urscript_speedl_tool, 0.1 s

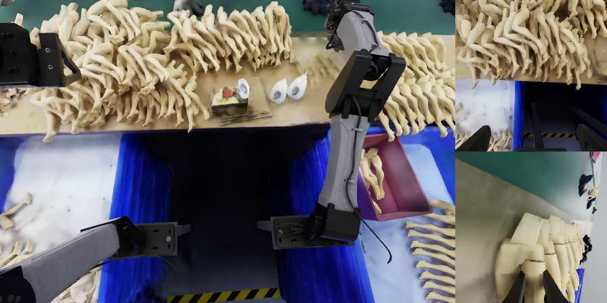R 451 524 593, 74 58 34, 57 -81 15, 18. L -287 267 219, -4 90 44, 100 0 8, 92. Camera 571, 2 95 32, 100 -2 0

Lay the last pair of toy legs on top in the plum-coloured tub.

speedl(in_tool([-0.001, 0.071, -0.087, 0.00, 0.02, 0.03]), a=5) # right
rq_move(242) # right
speedl(in_tool([0.000, 0.000, 0.000, 0.00, 0.00, 0.00]), a=5) # left
rq_move(0) # left
